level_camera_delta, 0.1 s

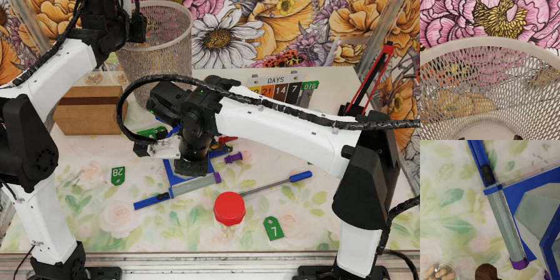R -70 544 330, -24 97 7, 2 -7 100, 13. L -205 402 705, 19 34 92, 98 0 -21, 35. Camera 721, -3 80 60, 100 3 0

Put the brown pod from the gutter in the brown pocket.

R561457524510535516496 L500500500500500500501
